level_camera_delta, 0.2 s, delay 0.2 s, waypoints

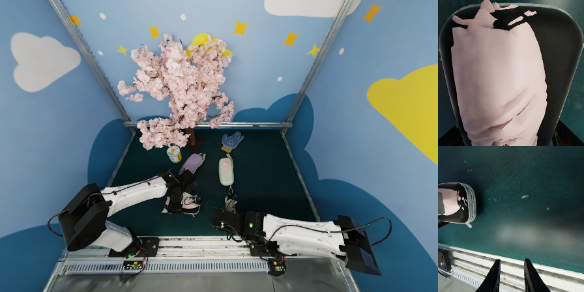R 16 717 146, -41 87 29, 89 45 -10, 27. L -182 761 232, 0 100 -1, -8 -1 -100, 83. Camera 803, 1 78 63, 100 -2 0

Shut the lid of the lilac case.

R499500500500500500501 L578492518506523491459
